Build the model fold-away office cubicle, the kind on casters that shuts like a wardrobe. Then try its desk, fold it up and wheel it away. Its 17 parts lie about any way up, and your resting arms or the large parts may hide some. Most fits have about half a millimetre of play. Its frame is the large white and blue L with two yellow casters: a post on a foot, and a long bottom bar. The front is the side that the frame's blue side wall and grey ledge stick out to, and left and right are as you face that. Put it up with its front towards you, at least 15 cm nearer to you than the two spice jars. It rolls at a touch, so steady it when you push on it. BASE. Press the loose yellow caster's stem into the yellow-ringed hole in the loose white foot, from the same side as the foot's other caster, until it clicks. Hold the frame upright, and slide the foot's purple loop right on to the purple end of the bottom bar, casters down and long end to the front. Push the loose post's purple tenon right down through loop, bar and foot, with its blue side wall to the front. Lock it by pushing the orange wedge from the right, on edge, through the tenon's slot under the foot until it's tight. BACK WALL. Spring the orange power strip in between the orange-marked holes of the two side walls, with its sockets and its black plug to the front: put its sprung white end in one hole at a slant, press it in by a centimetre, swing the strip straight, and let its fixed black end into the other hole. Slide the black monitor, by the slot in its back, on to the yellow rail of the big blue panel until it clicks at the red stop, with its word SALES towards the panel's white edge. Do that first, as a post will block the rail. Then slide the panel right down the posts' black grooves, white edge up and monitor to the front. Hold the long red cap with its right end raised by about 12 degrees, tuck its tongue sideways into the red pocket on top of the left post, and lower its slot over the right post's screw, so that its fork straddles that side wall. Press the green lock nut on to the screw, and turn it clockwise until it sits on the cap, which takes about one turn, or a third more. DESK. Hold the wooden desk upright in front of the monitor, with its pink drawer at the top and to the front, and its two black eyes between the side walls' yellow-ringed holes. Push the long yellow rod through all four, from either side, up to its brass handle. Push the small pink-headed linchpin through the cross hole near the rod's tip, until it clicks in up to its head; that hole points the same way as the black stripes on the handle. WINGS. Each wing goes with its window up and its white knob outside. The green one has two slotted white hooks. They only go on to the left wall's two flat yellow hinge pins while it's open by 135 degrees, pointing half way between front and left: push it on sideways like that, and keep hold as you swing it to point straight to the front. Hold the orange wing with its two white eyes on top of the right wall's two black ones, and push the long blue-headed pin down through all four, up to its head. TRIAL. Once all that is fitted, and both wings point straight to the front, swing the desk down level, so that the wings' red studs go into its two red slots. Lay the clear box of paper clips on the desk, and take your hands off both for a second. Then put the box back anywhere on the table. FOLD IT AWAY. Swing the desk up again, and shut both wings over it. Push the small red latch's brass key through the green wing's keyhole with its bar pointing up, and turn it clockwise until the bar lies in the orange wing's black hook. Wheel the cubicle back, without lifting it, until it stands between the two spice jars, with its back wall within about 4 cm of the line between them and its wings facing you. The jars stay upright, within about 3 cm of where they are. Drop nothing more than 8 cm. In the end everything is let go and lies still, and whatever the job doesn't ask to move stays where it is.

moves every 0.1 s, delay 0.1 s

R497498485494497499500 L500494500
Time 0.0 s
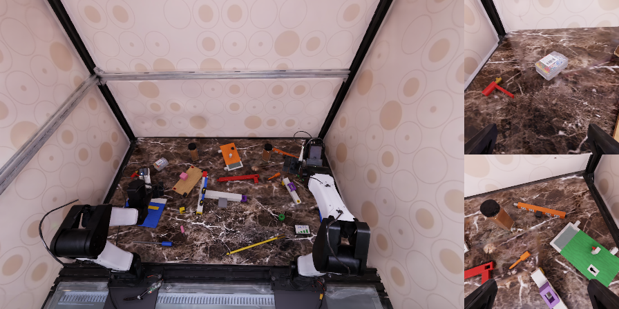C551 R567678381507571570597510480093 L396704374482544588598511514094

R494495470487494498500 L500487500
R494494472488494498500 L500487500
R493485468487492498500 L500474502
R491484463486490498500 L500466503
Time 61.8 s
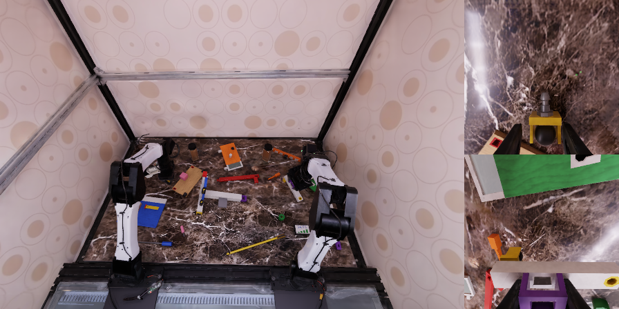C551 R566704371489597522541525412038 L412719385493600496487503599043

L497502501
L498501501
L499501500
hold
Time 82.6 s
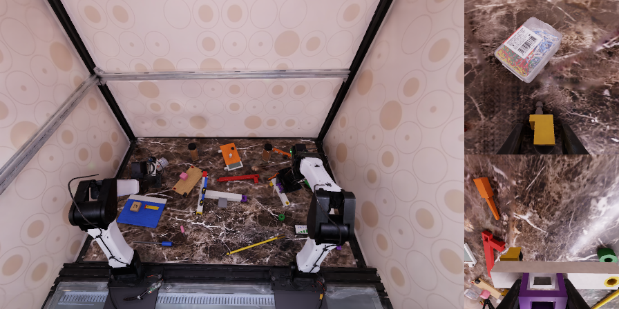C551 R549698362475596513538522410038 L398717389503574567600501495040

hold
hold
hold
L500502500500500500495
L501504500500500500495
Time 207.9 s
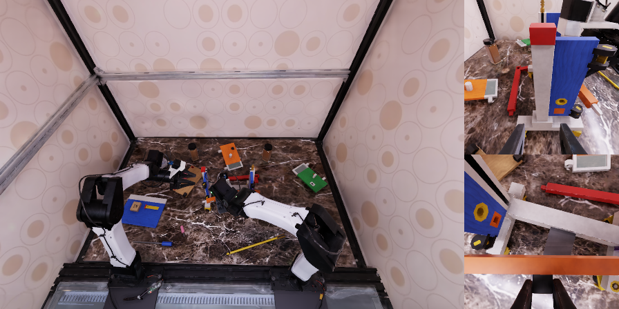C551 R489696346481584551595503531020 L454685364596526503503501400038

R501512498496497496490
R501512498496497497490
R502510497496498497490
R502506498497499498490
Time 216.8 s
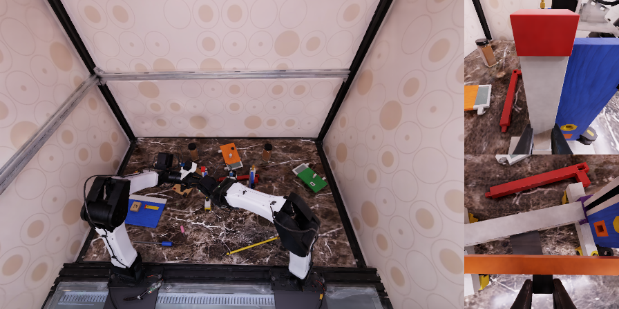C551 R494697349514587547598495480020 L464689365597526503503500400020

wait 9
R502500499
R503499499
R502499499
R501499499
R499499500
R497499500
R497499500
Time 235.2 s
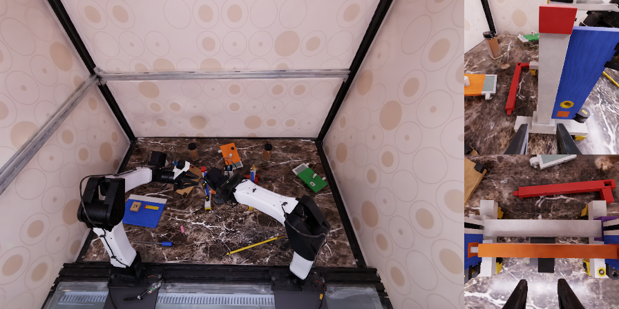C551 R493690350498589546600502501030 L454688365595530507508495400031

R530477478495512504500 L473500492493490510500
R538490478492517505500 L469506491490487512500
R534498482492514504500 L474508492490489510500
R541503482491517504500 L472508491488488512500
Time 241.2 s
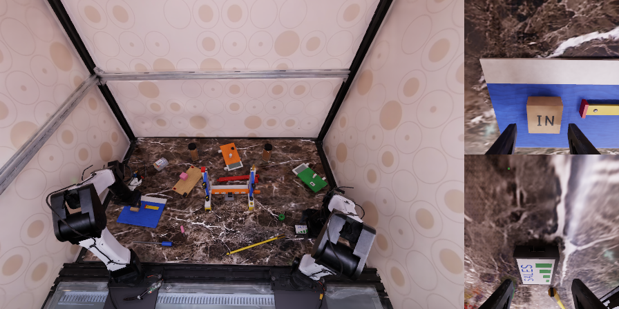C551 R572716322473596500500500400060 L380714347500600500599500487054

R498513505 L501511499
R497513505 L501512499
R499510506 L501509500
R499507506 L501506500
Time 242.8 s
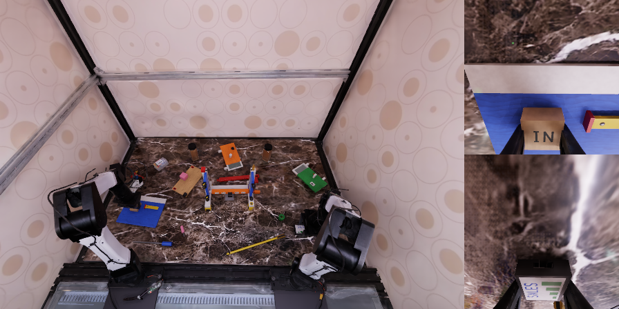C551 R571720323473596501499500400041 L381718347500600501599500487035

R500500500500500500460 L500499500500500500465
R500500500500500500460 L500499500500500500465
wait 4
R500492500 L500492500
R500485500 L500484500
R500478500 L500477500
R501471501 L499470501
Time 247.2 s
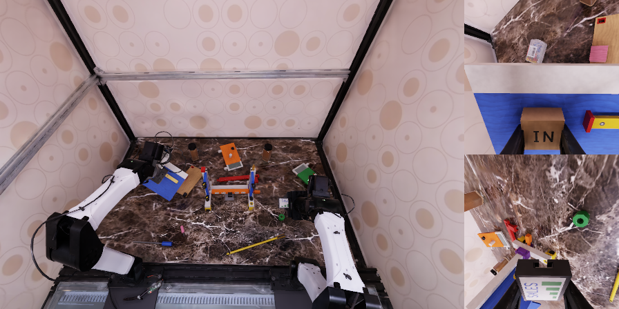C551 R547684340469580552501554416041 L413676372473575560579553470036

R485474528520504501490 L529474537525500502490
R486472530521504501490 L530472534525499501490
R487472529520504501490 L530471532525498501490
R484465532524505501490 L537467529528498499490
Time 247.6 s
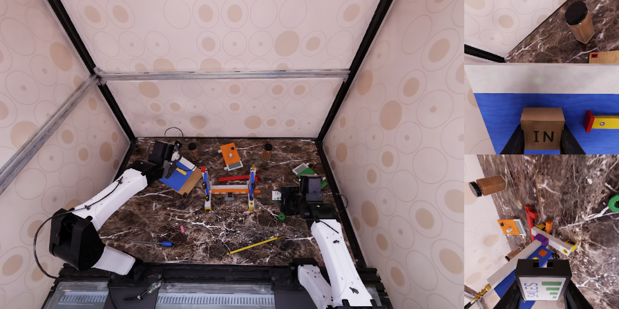C551 R540677344467570563500567426041 L423670379474563573576560475036

R480459535527505502490 L543462528531498497490
R476453538530505503490 L550456523533498494490
R477449540532506504490 L552454518534498492490
R478448540533506505490 L550455510533496490490
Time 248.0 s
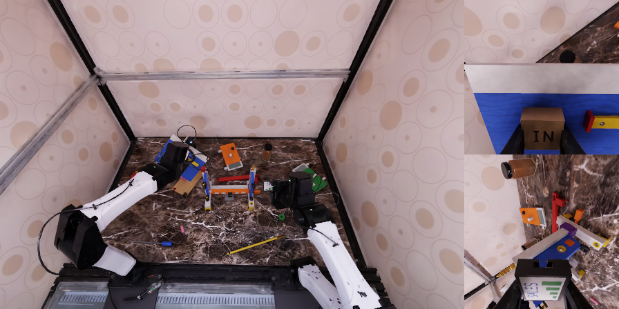C551 R531667351465554576499581442041 L439661383480545587576564485036

R479449539532507505490 L547455505532495487490
R481454536530506507490 L541460499529494486490
R483456532528506508490 L536463495527494484490
R488461527525505508490 L528469494524494485490
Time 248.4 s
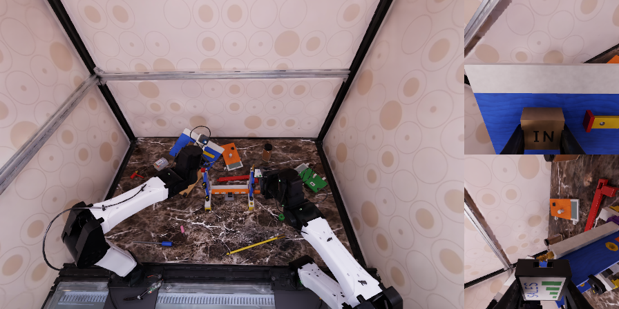C551 R522658359463535586496592461041 L455650382485525596580560497036

R487462525524504510490 L526471489522494483490
R486464523524503511490 L526472485521494482490
R485467520523501512490 L526474483519495482490
R487470517522500513490 L523478482517495481490
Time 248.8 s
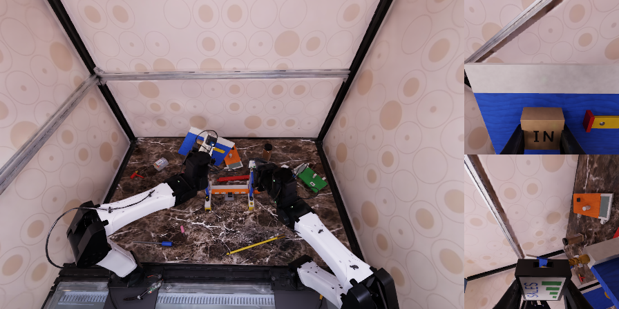C551 R516653365462519590489596475041 L465642376487511599586550506036

R491471514520500513490 L516483483514495482490
R492473511518500512490 L512487485512495483490
R493474508516499511490 L510490487510496485490
R493477506515498510490 L508493489509496486490
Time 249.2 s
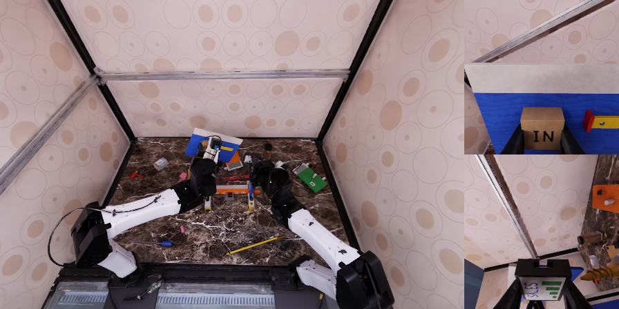C551 R513650369460506591481597486041 L471637371486503599591539512036

R495480505513499508490 L507495491508497488490
R497484503511499506490 L505498495506497490490
R497485503509499505490 L503500498505497492490
R496486504509499504490 L502502499504498493490
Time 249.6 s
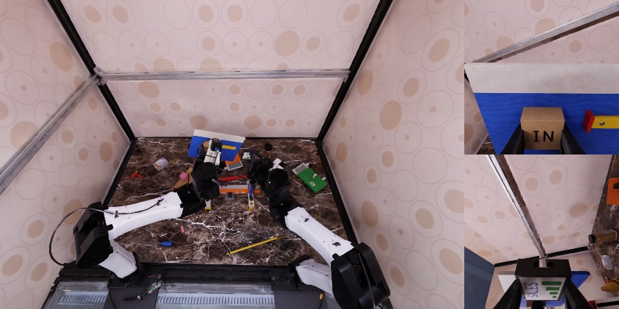C551 R512648370459499591476597491041 L472635369485499599593534514036

R494488506508499504490 L502502500503498494490
R494488508508499504490 L502503500503499495490
R494485506508499504490 L503503500503499495490
R496481504508500504490 L503503499503500495490
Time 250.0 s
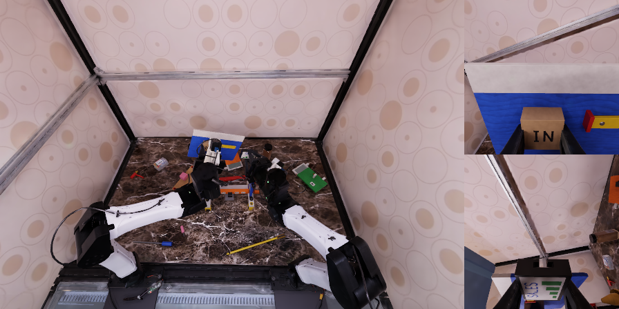C551 R511650372459499591476597490041 L472636369484499599593532516036

R498478502509500504490 L502501499502500496490
R499477502509500504490 L500498499502500497490
R500477502509501504490 L499496500501500497490
R500478502508501504490 L500498500
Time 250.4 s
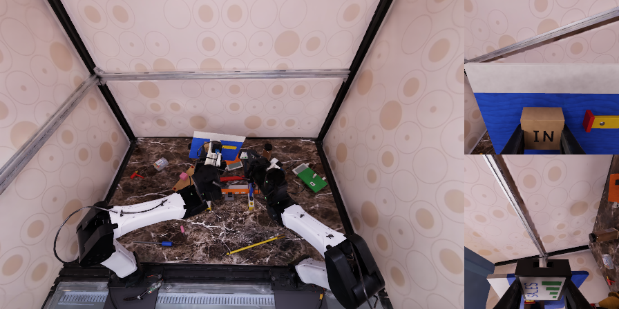C551 R510650372458499591476596490041 L473636369483497599594529517036

R500479502508501504490
R501480502508500503490
R501485501506500502490
R501490501504500501490
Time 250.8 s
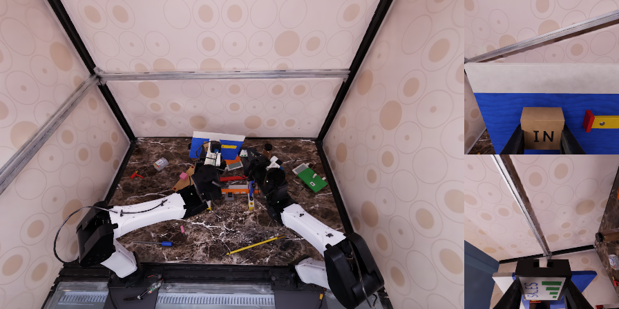C551 R510646372458493591473596495041 L473636369483497599595528517036

R502494501
R501498501
hold
R500502500 L500498500
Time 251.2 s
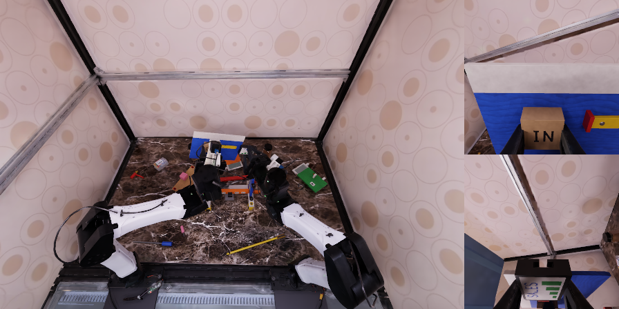C551 R510644372458490590472596497041 L473637369483498599594529516036

L500497500
L499497500
L499497500
L499496500
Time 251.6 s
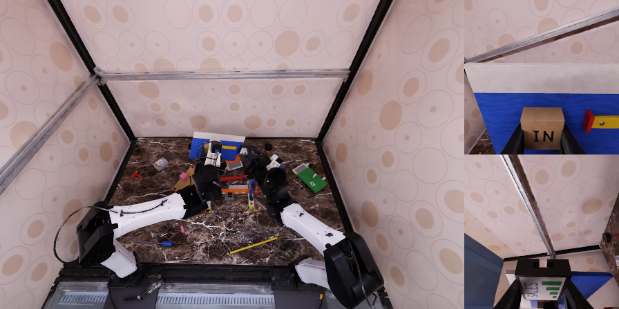C551 R510644372458490590472596497041 L473637369484498599594529516036

L499496500
L499497500
L499497500
hold
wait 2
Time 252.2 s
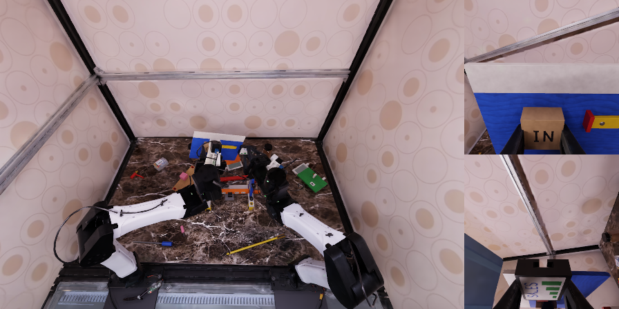C551 R509644372458491590473596497041 L473636369483498599594529516036

hold
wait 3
R499499502
R497499504
R495499505
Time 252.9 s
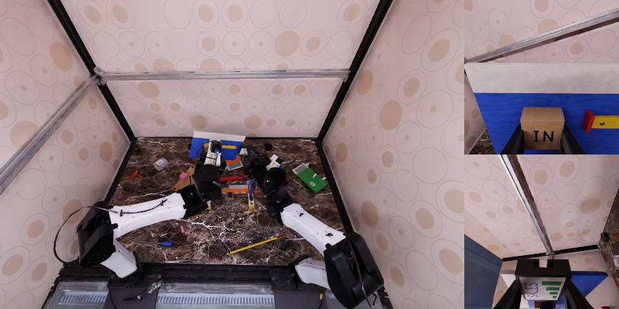C551 R509644373458491590473596497041 L473636369483498599594529516036

R494500507
R495501505
R497500504
R498500502
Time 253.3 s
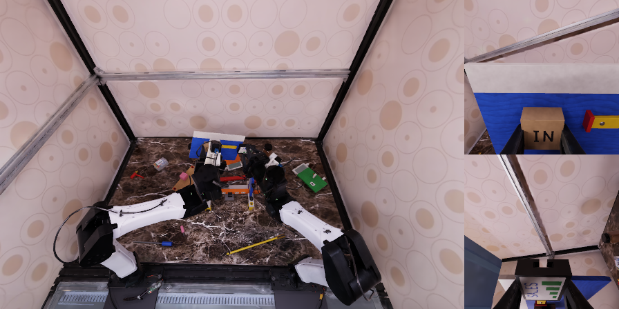C551 R509644374458492590473596497041 L473636369483498599594528516036

R499500501
hold
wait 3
R499498500
R499497500
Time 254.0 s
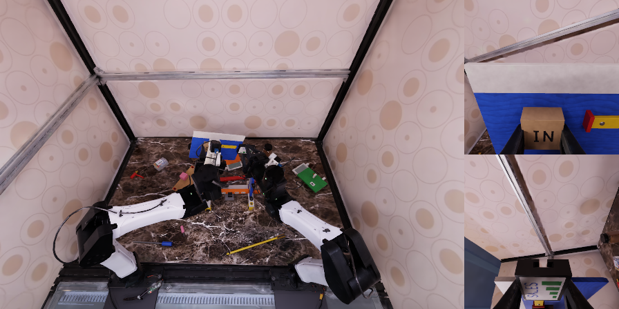C551 R508645374458492590473596496041 L473636369483498599594528516036

R500497500
R500498500
hold
hold
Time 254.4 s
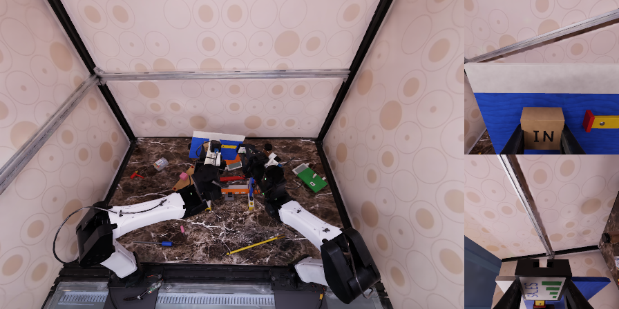C551 R508645374458491590473596497041 L473636369483498599594528516036

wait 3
R501499500
R503499500
R500498500
R497498499
R497498499
R498501499
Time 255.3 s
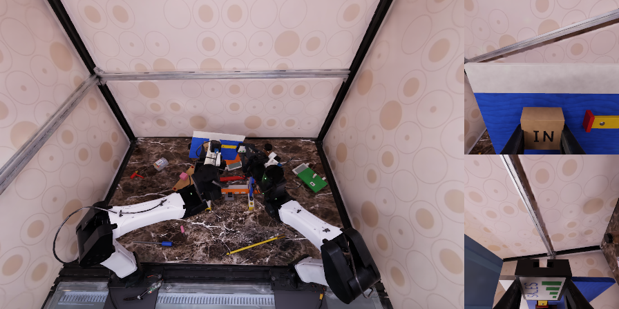C551 R507643374458490590472596498041 L473636369483498599594528516036

R500503500
R501503500
R501503500
R501503500
R501503500
R501503500
R501503500
R501502500
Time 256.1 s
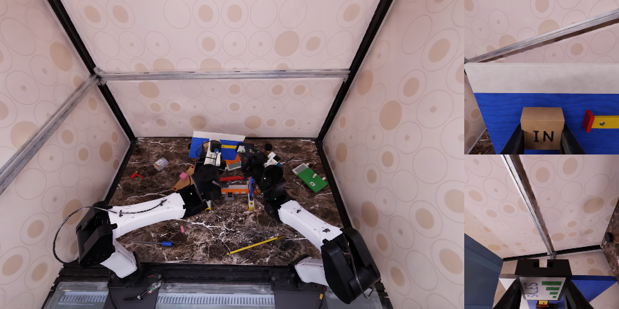C551 R507643374458491590473596497041 L473636369483498599594528516036

hold
hold
hold
hold
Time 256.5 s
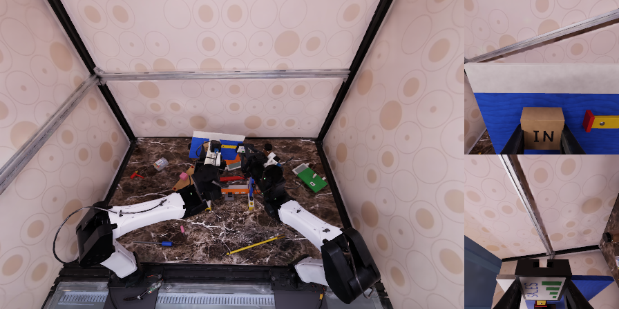C551 R507644374458491590473596497041 L473636369483498599594528516036

hold
R499499501
R499499502
R498499502
R497498502
R496498502
R496498503
R495500502
R493501502
R494502502
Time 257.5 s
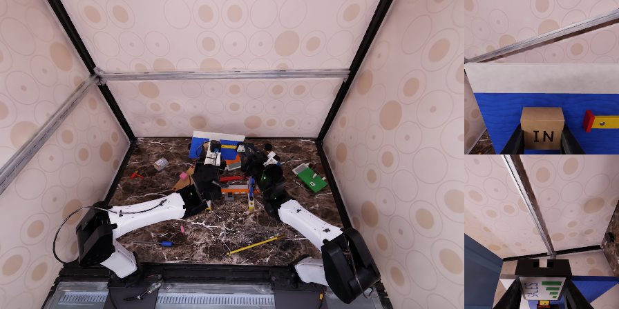C551 R507643374458491590473596498041 L473636369483498599594528517036

R494502502
R495502501
R495502501
R495502501
R495502501
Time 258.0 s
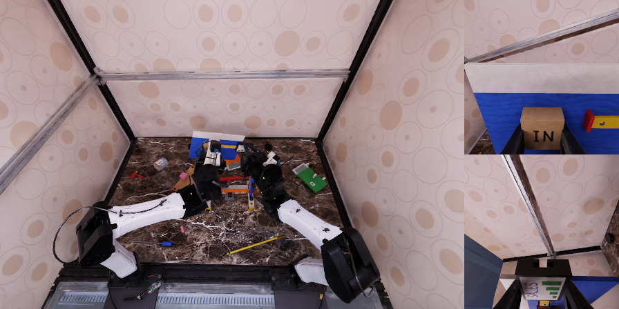C551 R507643375459491591473596498041 L473636369483498599594528517036

R496502501
R497501500
R497501500
R498501500
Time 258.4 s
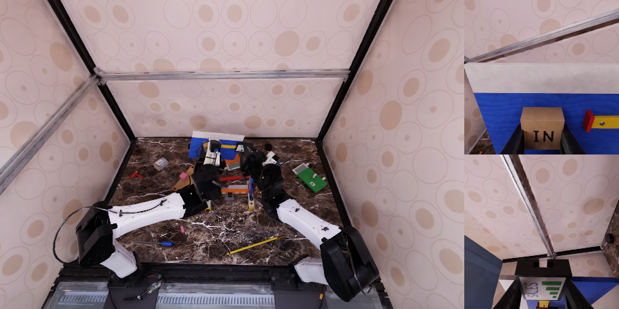C551 R506643375459491591473596497042 L472636369482498598594528518036

R498501500
R498501499 L502501500
L502501500
L502501500
L502501500
L502500500
L502500500
L502500500
L502501500
hold
R500500500
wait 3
R502501499
R505502497
R507502496
R509503494
R509503494
R508503494
R506502496
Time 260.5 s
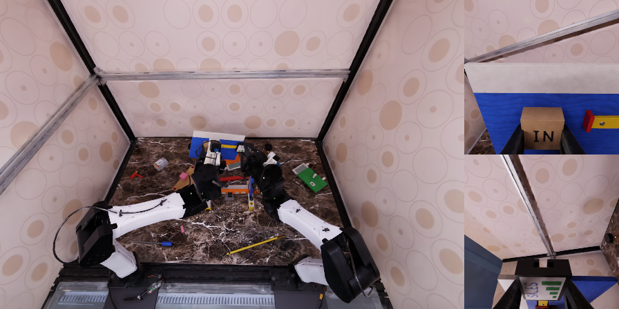C551 R507643375459491591473596497042 L473636369484498599595528516036

R506503496
R507502497 L497502500
R508502497 L497501500
R506502498 L496501500
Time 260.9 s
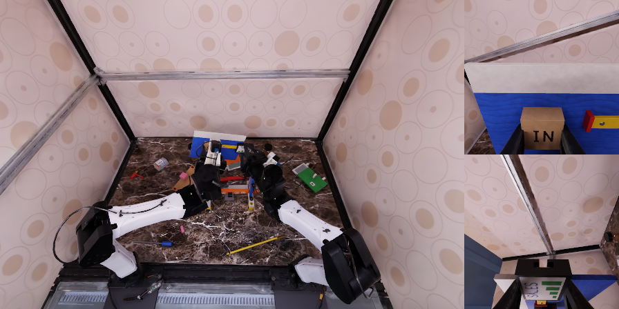C551 R507643374458491590473596497042 L474636368485498599595528515036

R504502499 L495502501500497501490
R502502500 L495501502500497500490
R502502500 L495501501
R502502500 L496501501
R501502500 L496501501
R501502501 L496501502
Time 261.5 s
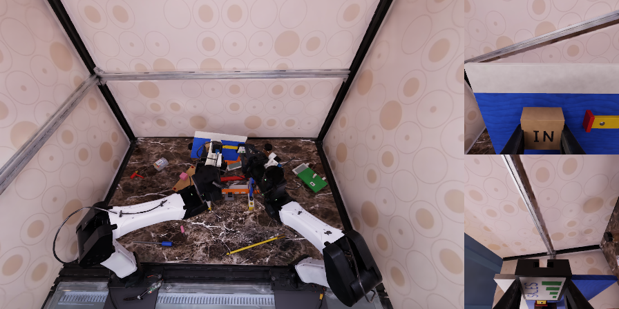C551 R508643373458491590473596497042 L475636368486498599595528514036

L496501502
L496501501
L496501501
L496500501
L496500501
L496500501
L496500501
L496500501
L496500501
L496500501
R502501500499502500490 L496500501
R505502500 L496500501
R507503500 L496500501
R510504499499503500490 L496500501
R510504499499504500490 L496500501
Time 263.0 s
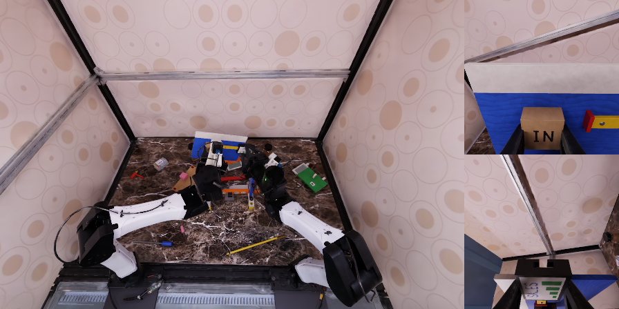C551 R508644373458491590473596497042 L475636368486498599595528514036

R510503499499504501490 L495499500
R506500499500504501490 L494497500
R504499499500504501490 L494497500
R504498499500504501490 L494497501
R504498499500504501490 L494497501
R505498499500504501490 L494497500
R505498499500504501490 L494497500
R505498499500504501490 L494497500
R505499500500504501490 L494497500
R505498499500504501490 L494497500
R505498499500504500490 L494497500
R508499500500504500490 L494497500
R510500499500504500490 L494497500
R512500499500504501490 L494497500
R513501499500503501490 L494497500
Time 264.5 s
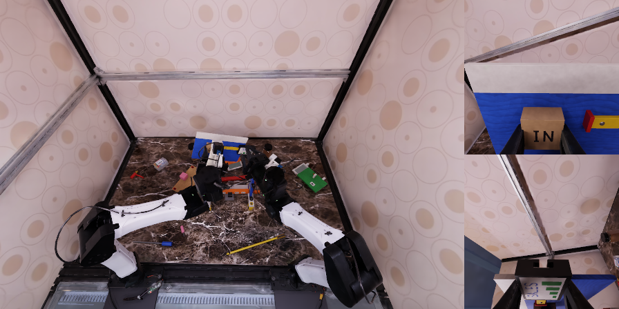C551 R509645373458492591473596496042 L475637368487498599595529513036

R513500499500504501490 L494496500
R513500500500504500490 L493496501501497499490
R509499500500504500490 L492496501501497499490
R506498500500504501490 L492496501501497499490
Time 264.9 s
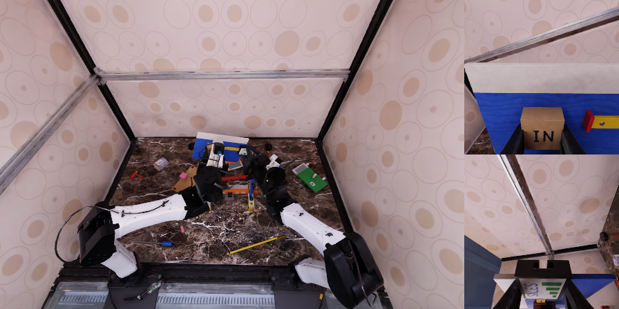C551 R509645373457492590473596496042 L476637368488498599595529512036

R506499500500504501490 L492496501501497499490
R507499500500504501490 L492496501500497499490
R507498500500504501490 L492496501500497498490
R507499500500504501490 L492496501500497498490
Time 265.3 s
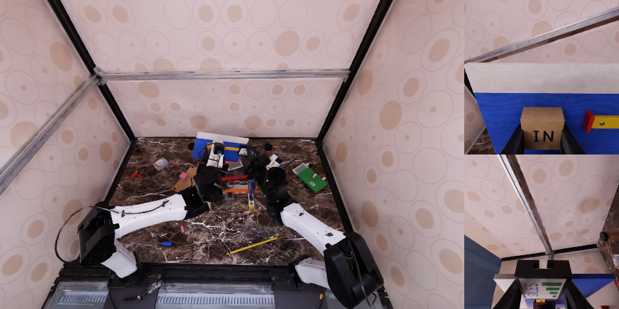C551 R509645373457492590473596496042 L476637368488498599595530513036

R507498500500504501490 L492496501500497499490
R506499500500504501490 L492496501500497499490
R507498500500504500490 L492496501500497499490
R507498500500504500490 L492496501500497499490
R509499500500504500490 L492496501500497499490
R511499500501504501490 L496496500
R511497501502504501490 L513496494501506499490
R511497502502503501490 L521496492501510500490
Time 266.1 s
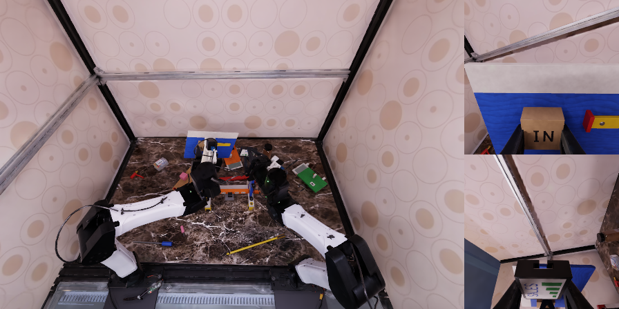C551 R511647372459495591474596494042 L468637370475498597593529524036

R508493501503502501490 L519496494501509500490
R507491500503502501490 L514497497501507500490
R501490500503501501490 L508498500500505500490
R498491499503501501490 L504498500
